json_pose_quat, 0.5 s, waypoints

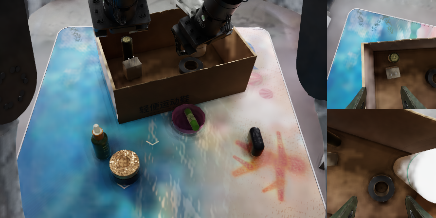R 491 -43 80, 34 25 -91, 60 -80 1, 72. L 454 117 148, 47 18 -86, 29 -96 -5, 51. Camera -81 21 554, 63 0 -78, 1 -100 0
{"right": {"position": [0.491, -0.043, 0.080], "rotation": [0.064, -0.927, -0.307, -0.206], "gripper": 0.072}, "left": {"position": [0.454, 0.117, 0.148], "rotation": [0.059, -0.956, -0.134, -0.253], "gripper": 0.051}}

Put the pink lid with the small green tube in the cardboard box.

{"right": {"position": [0.436, -0.052, 0.173], "rotation": [0.082, -0.915, -0.256, -0.302], "gripper": 0.073}, "left": {"position": [0.453, 0.117, 0.149], "rotation": [0.059, -0.956, -0.135, -0.253], "gripper": 0.052}}
